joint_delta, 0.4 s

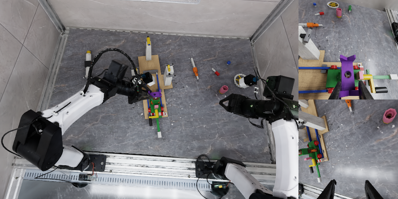R joints -12 68 64 -67 -25 1, 253 -286 198, 37 36 -86, -7 -91 -41, 47. L joints -26 93 59 -21 46 35, 296 27 148, 5 -83 -55, -98 -16 15, 26. Camera 23 20 829, 34 1 -94, 6 -100 1

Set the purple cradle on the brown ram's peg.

R500500500500500500501 L496501488538520502487
